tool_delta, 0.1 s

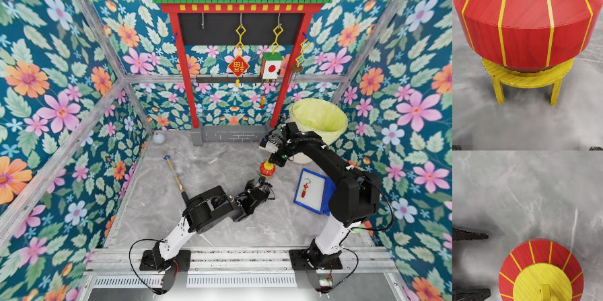R 227 651 448, -35 91 22, 51 -1 86, 5. L 187 780 382, 46 34 82, 87 1 -50, 76. Camera 799, 0 78 62, 100 0 0

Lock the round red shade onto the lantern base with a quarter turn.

R500500500500500500495 L502500499500500499500
